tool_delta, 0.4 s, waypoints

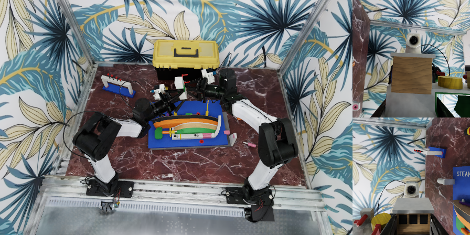R 51 740 573, -92 21 33, 22 98 -2, 37. L 30 741 534, 87 -16 47, -21 -98 5, 52. Camera 979, 1 87 50, 100 -1 0

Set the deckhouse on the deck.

R500500500500500500463 L500500500500500500513
